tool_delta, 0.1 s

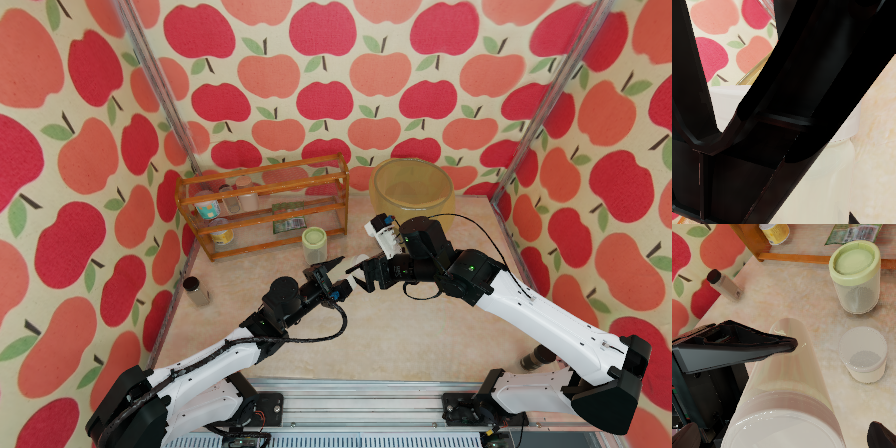R 64 586 371, -71 60 37, 67 41 62, 91. L 22 627 391, 75 4 67, 47 67 -57, 54. Camera 883, 0 76 65, 100 0 0

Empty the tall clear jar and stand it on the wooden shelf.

R506502486496502506505 L500494500503499500482
